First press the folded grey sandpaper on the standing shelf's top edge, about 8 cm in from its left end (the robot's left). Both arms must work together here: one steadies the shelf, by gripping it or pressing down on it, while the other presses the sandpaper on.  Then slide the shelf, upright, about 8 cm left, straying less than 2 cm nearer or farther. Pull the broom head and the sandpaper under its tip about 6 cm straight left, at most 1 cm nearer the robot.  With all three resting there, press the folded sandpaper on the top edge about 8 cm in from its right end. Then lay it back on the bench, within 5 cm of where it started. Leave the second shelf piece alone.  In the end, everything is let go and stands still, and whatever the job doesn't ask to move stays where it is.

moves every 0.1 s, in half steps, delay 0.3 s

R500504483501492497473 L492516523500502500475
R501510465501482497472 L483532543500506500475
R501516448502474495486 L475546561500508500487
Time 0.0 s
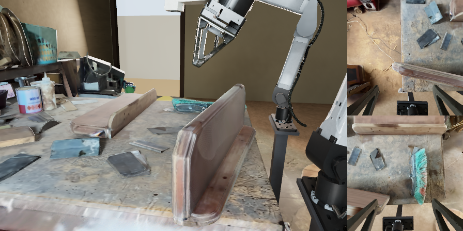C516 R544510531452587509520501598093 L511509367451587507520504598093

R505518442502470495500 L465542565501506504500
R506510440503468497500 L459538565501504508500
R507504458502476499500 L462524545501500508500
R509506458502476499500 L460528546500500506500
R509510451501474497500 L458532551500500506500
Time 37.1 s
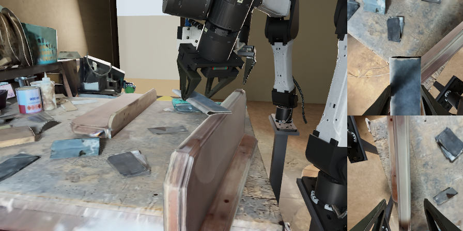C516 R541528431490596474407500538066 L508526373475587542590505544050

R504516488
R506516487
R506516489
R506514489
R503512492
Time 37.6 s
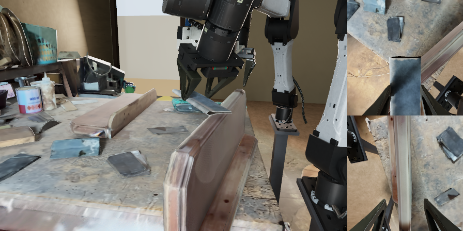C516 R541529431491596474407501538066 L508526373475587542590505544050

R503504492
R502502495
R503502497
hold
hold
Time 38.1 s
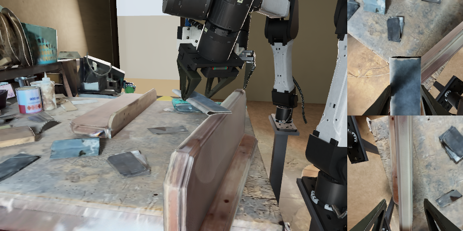C516 R542531430492596473407503537066 L508526373475587542590505544050

hold
hold
R501520502
R501538502
R501534502
R495516498496500506500
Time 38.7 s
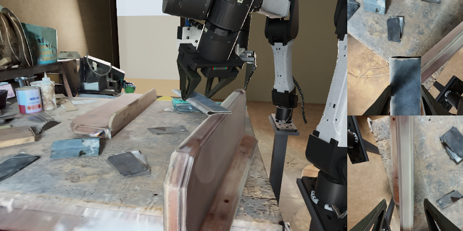C516 R542532429493596473407503537066 L508526373475587542590505544050

R491502493491500510500
R494504496493500509500
R497492499493500509500
R497482497491500510500
R495480498491500510500
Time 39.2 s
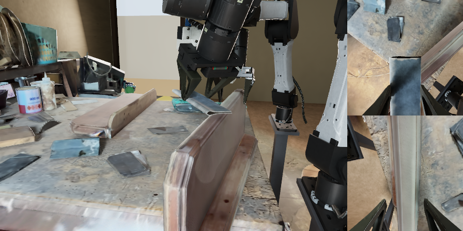C516 R542543430496597476407506537066 L508526373475587542590505544050

R497482499491500510500
R498486501493500509500
R498488501492500507500
R498482501493500509500
R498476501493500509500
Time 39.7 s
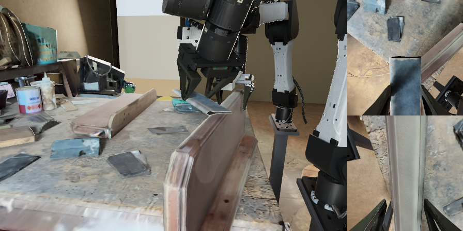C516 R542547429496597476407505537066 L508526373475587542590505544050

R498470501493500509500
R498466501493500509500
R498468501494500507500
R499472503496500506500
R498484501
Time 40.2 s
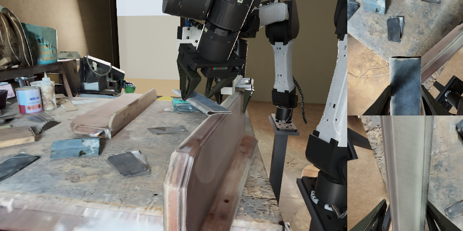C516 R542549429495597475407505537066 L508526373475587542590505544050

R498492501
hold
hold
R497496499
R497496499
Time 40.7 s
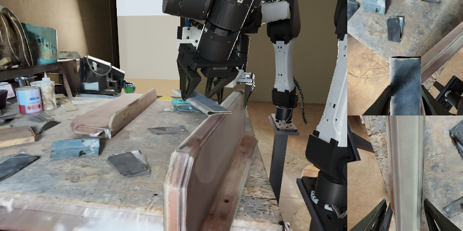C516 R542545429493596473407503537066 L508526373475587542590505544050

hold
hold
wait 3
R500502500500500500460
R500504500500500500460
R500502500500500500478
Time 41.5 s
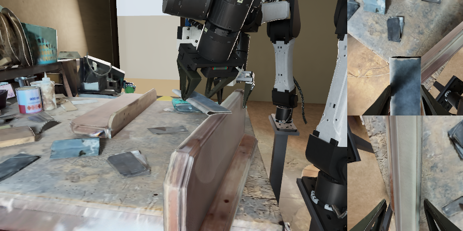C516 R542544429492596472407503537066 L508526373475587542590505544050

R502502499499500498488
R502504499499500498488
R502504499499500498488
hold
hold
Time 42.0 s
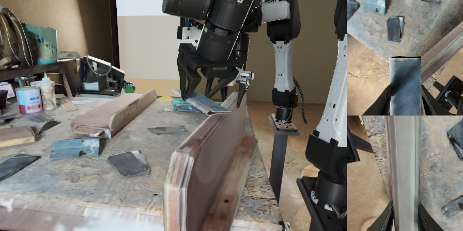C516 R542544429491596473407502537037 L508526373475587542590505544050

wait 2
R506502510503500497490
R510500520507502495490
R513498527509502494490
R518498536512502493490
R523496543516504492490
R527494552518504491490
R522494567518504491490
R518494579518504491490
R515494593518504491490
R515494604520504490490
R520496610522506491490
R527496614523506493490
R521498586522506496530
R514498563519506495530
R502498532512504497520
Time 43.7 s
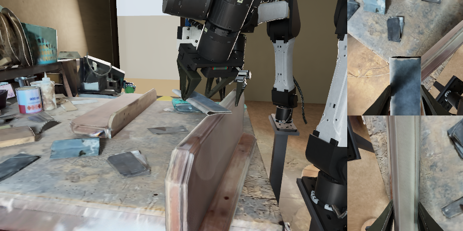C516 R541544433493595469407505536037 L508526373475587542590505544050

R491500499
R484500487500500504500
R483502483
R482506481500500504500
R481508479499498503500
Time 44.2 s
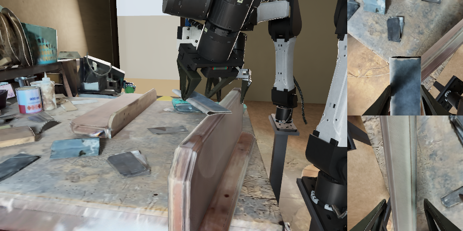C516 R543544440495597475408505538065 L508526373475587542590505544050

R480506478496498506500
R480504476494498507500
R484504481495500504500
R487506484
R489506489
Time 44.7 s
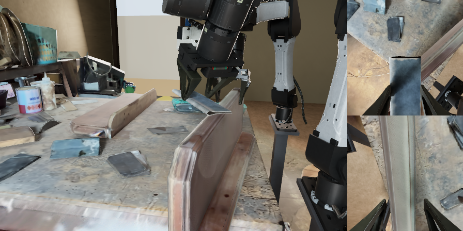C516 R542544438494596474407504538065 L508526373475587542590505544050

R489506489
R490506491
R490506491
R493504492
R493500494
R496498495
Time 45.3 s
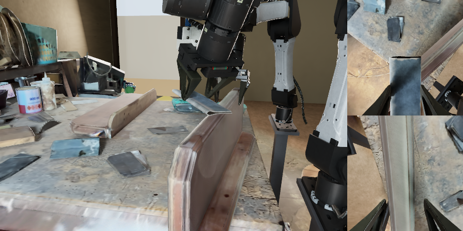C516 R541544437493596473407504537066 L508526373475587542590505544050

hold
hold
hold
hold
R501476504498498507500
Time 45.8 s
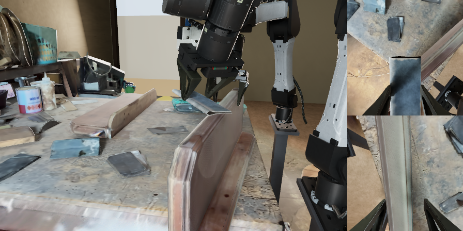C516 R540545436492596472407503538066 L508526373475587542590505544050

R503450507496498512500
R502412510497498519482
R504376516498500522482
R505352528503500525491
R503346542506502526500
R510404575515502518500
R515466604525502509500
R516512618532502505500
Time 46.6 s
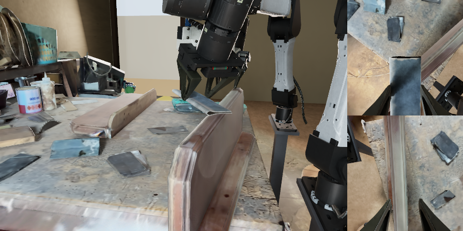C516 R538527434482593468407495537048 L508526373475587542590505544050

R508528624533502502500
R502528615530500501500
R500530610530500499500
R501534607529498497500
R505536606529496497500
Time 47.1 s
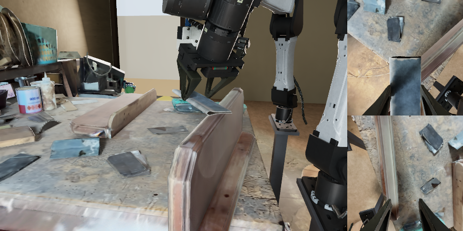C516 R539522449477595479408486538048 L508526373475587542590505544050

R505534606526496496500
R503530602525496497500
R501530601525496497500
R502532598525494497500
R503532600522494496500
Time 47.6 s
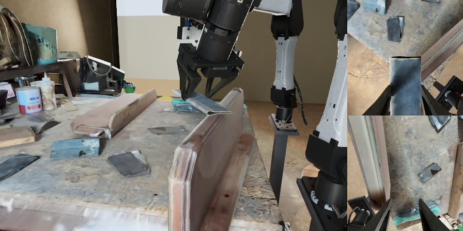C516 R537531466482598494408486537048 L508526373475587542590505544050

R503532600521492498500
R503530600519492499500
R504530597518492502500
R503530595519492503500
R502532594519492505500
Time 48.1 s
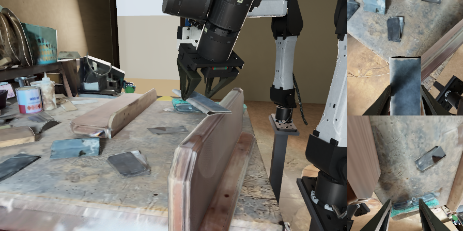C516 R536539483487599505407486535048 L508526373475587542590505544050

R500532594517492506500
R499532595517492506500
R499532595517492506500
R498532593519492505500
R500530592519492505500
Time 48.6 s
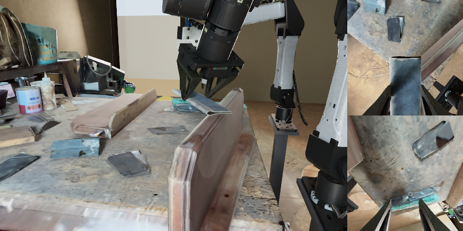C516 R535548500488598512407484534048 L508526373475587542590505544050

R500530592519492505500
R500530588519492505500
R499526580517492506500
R501522568517492504500
R502518559514492503500
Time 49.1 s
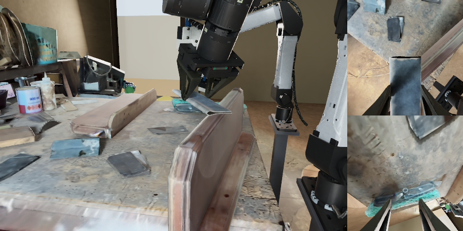C516 R534556517486597519407480532048 L508526373475587542590505544050

R506516547513494499500
R510516541510496498500
R511518534509496496500
R517520532509498494500
R516520530508498493500
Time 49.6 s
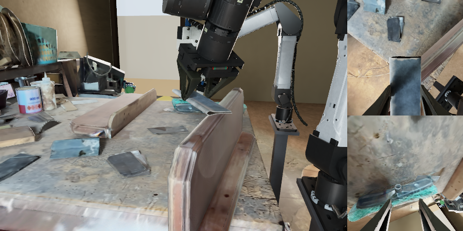C516 R532560527481595525407475528048 L508526373475587542590505544050

R518522529508498493500
R518522529508500493500
R521522526508500493500
R521518520506500493500
R521516515505500491500
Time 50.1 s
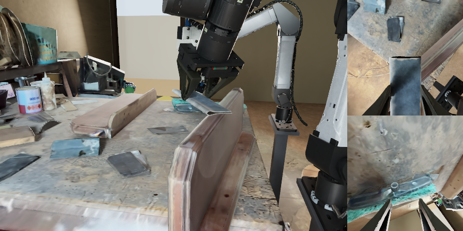C516 R532561531480594527407473526048 L508526373475587542590505544050

R520512514505500491500
R522512513505500491500
R521512511505500491500
R521512511503500492500
R519510510504502494500
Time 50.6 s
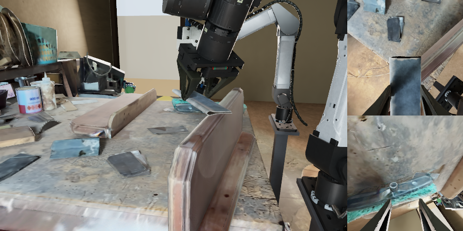C516 R531562533480594527407472526048 L508526373475587542590505544050

R514506508
R508500503
hold
hold
hold
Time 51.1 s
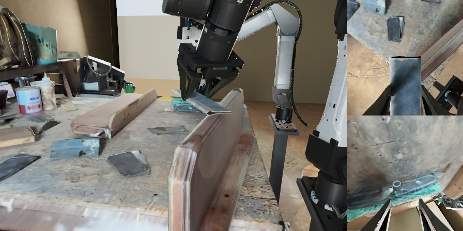C516 R534564534483594529407475526048 L508526373475587542590505544050

R502516506
R504536511
R507552517
R500552517
R492542512
R487536511499500503500
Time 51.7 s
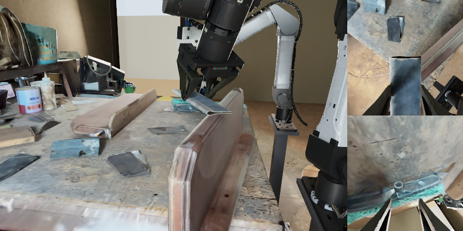C516 R536567535484594530407476526048 L508526373475587542590505544050

R488532509
R493532509
R496530506
R495526504
R494522502
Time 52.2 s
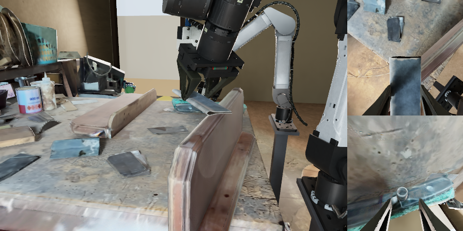C516 R537575538484594531407475527048 L508526373475587542590505544050

R495522504
R498524505
R497524503
R497520499
R496514495
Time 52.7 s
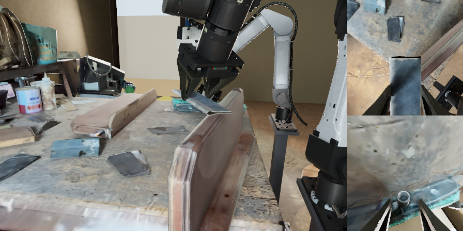C516 R537578540484593532407475527048 L508526373475587542590505544050

R495510493
R498510494
R498510494
R498510494
R498510494
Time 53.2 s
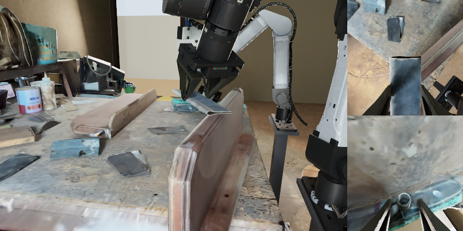C516 R537579541484593532407475527048 L508526373475587542590505544050

R499506496
hold
hold
hold
hold
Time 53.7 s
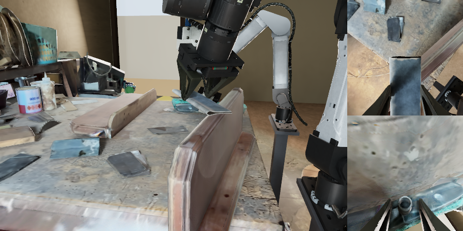C516 R537581540484594530407476527048 L508526373475587542590505544050

R500500500501500502462
R500500500501500502462
R500500500500500500480
R500500500500500500487
R500498500501500502487
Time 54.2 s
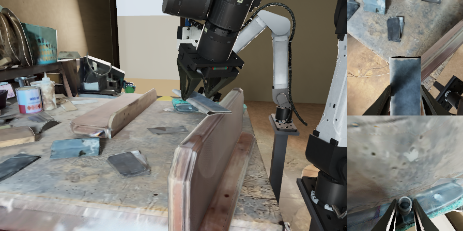C516 R537581540484594530407475527027 L508526373475587542590505544050

R500500500500500500487
L511500523499502498490
L523500547499504498490
R498482501501502502490 L534500570499506498490
R498466501500502504490 L541496578498506501490
R498458501500502506490 L534494564
R494446502498506505490 L530496561497500503490
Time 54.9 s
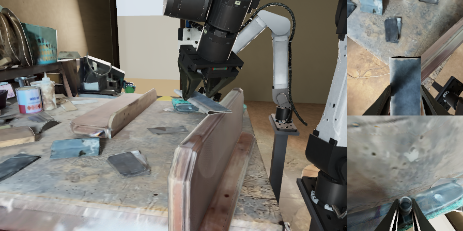C516 R537581540484594530407476527024 L509527377477588543591504541050

R490438506496510506490 L527500563496498501490
R485436510498512505490 L523500558498498501490
R480438514494518500490 L524498561499498503490
R479442517490524495490 L525498563499498503490
R481450516488526492490 L523496558
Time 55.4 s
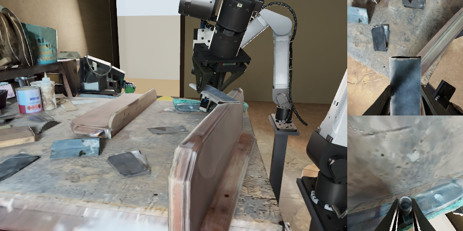C516 R538578539486596525407478529024 L517526393481588544594503534050

R490466513486528486490 L524496561500498504490
R500474506482528481490 L523496564498496505490
R504476505484524481490 L521496558498496505490
R506490504483518485490 L520496563500496504490
R509506501485510489490 L518496564500496504490
